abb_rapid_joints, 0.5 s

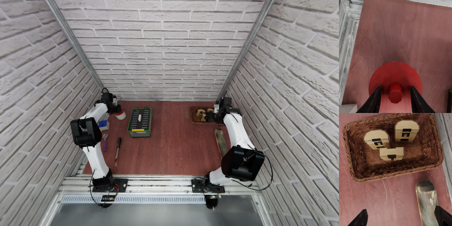R joints -12 91 84 -55 -1 -3, 386 -383 190, 45 -8 -89, -16 -99 1, 94. L joints 10 125 105 -38 0 0, 543 399 91, 50 9 -86, 18 -98 0, 44. Camera -52 -55 810, 62 -1 -78, 0 -100 1
T_ROB_R: MoveAbsJ [-11.8,91.4,84.1,-54.8,-1.1,-2.7], vmax, fine, tool0;
T_ROB_R: g_MoveTo 94.4;
T_ROB_L: MoveAbsJ [9.8,125.0,104.5,-37.8,-0.4,-0.2], vmax, fine, tool0;
T_ROB_L: g_MoveTo 43.7;

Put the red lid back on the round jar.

T_ROB_R: g_MoveTo 94.5;
T_ROB_L: MoveAbsJ [9.8,124.5,117.0,-50.3,-0.3,-0.2], vmax, fine, tool0;
T_ROB_L: g_MoveTo 44.5;
